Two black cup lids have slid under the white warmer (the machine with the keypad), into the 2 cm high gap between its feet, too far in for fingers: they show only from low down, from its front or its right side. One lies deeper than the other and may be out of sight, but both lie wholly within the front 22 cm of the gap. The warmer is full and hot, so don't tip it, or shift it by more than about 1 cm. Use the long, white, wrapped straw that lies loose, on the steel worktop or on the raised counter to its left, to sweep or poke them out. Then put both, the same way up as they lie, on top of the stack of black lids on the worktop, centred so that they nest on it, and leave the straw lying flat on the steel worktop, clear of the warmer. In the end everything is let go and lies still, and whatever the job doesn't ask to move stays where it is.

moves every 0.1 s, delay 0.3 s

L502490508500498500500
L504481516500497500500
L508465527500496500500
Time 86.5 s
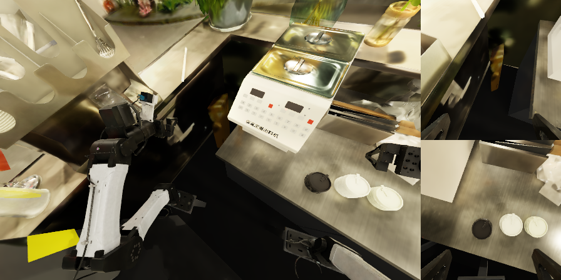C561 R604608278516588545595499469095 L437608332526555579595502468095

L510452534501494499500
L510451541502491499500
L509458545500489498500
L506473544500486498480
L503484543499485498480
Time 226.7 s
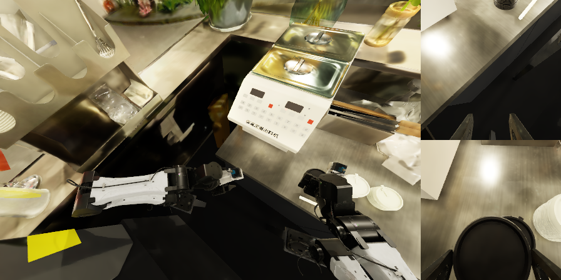C561 R587661277535571561587499451089 L500655275569572510513501401042

R504513499499497501490
R501515499499498501490
R499517499500499501490
R499516498
R499516498
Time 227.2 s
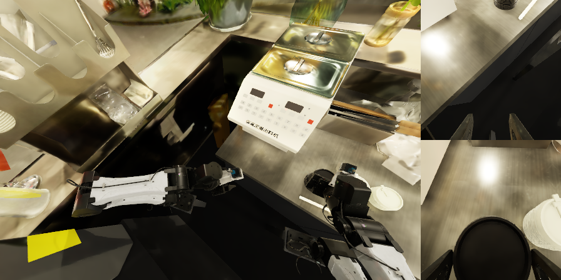C561 R593662277536570562587498451089 L500655275569572510513501401042

R499515498
R498516498
R498517497
R498517498
R498516498
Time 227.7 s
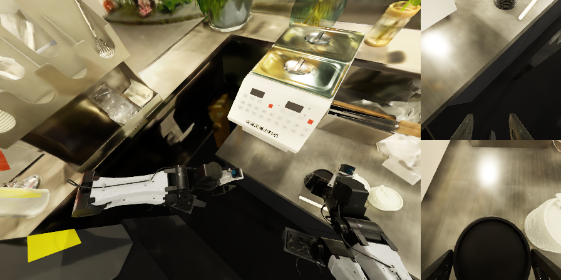C561 R594664277536569563587499451089 L500655275569572510513501401042

R498514498
R498511498
R498509497
R498510496
R498511496498499502490
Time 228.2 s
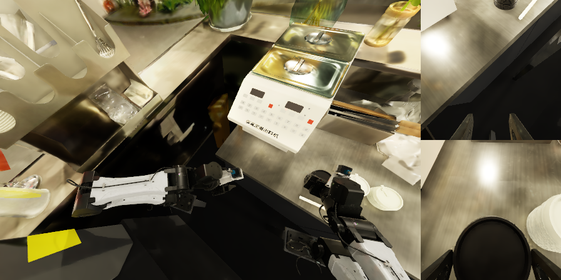C561 R594667277536569563587499451089 L500655275569572510513501401042

R498509496498499502490
R498504499
R498502500
hold
hold
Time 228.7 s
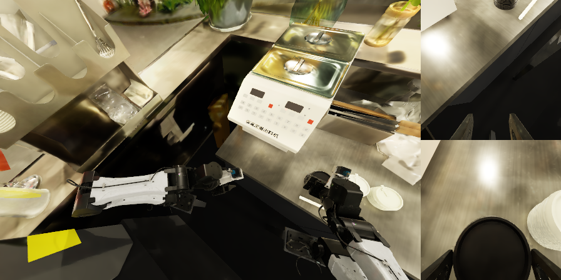C561 R594669276535570562587499451089 L500655275569572510513501401042

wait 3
R500501500
R500502500
R500502500499500500514
R500501500499500500506
R500500500500500500505
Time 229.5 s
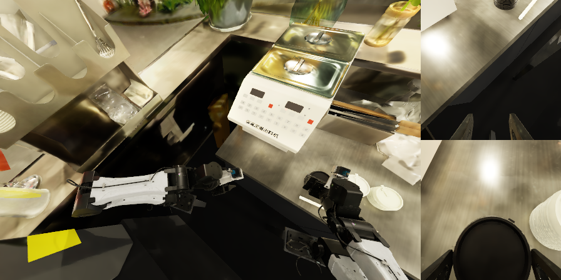C561 R593670276534570562588500452089 L500655275569572510513501401042

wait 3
R500490500
R500480500
R500471500
R500463502
R499463495
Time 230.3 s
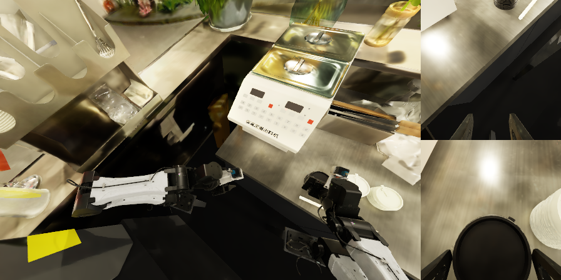C561 R593670276534571561588499452093 L500655275569572510513501401042

R497466486
R495464472496499500500
R494461461496499500500
R495467460495500500500
R496476463494501501500
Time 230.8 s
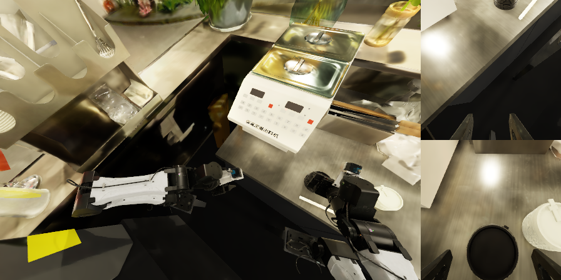C561 R593656276534569564588501452093 L500655275569572510513501401042

R497492474492500502500
R497501482492500502500
R497501489495500501500
R497497494
R499495496
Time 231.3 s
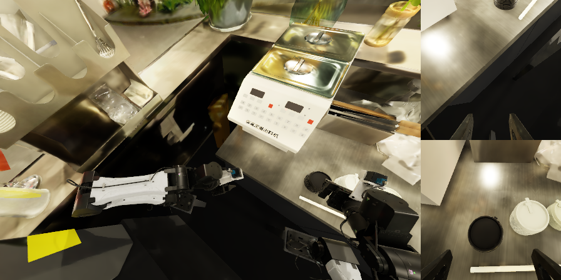C561 R592644266535568564587500451094 L500655275569572510513501401042

R499493497
R500493499
R500495499
R500498499
hold
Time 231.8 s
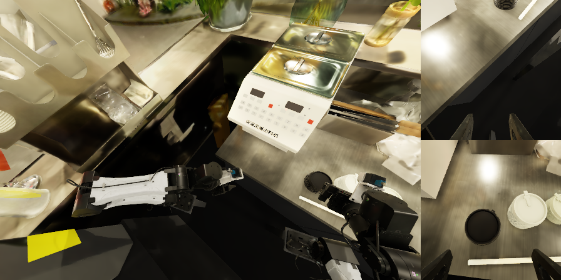C561 R592645264535571561587499451094 L500655275569572510513501401042

hold
hold
hold
hold
hold
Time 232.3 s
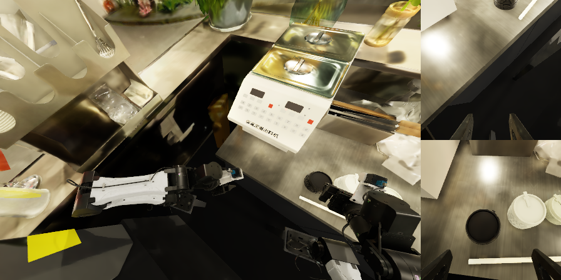C561 R592644263535571562588499452094 L500655275569572510513501401042

hold
hold
hold
hold
hold
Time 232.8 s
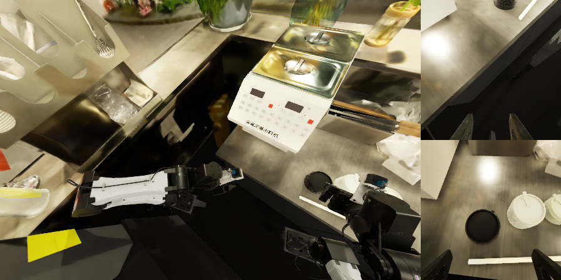C561 R592644263535571561587499451094 L500655275569572510513501401042

hold
hold
hold
hold
hold
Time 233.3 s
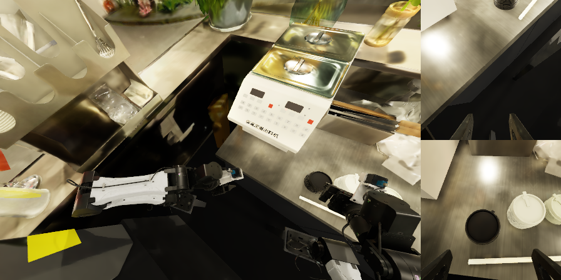C561 R592644263535571561587499451094 L500655275569572510513501401042

done
